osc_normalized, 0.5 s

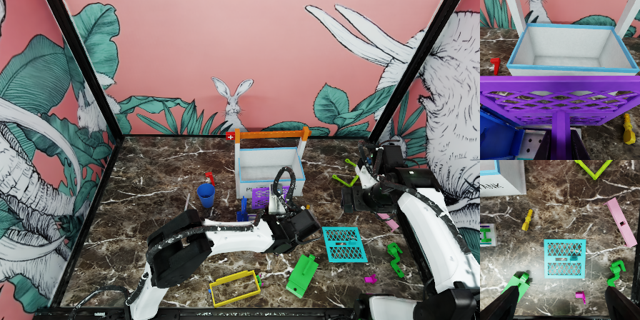R 267 -305 212, 33 0 -94, -1 -100 0, 88. L 308 -66 134, 87 5 -49, 8 -100 3, 17. Camera -136 48 887, 64 -1 -76, 0 -100 1

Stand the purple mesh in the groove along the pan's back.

[0.000, 0.000, 0.000, 0.000, 0.000, 0.000, -0.90, -0.015, 0.072, -0.177, 0.094, 0.039, -0.038, 0.94]
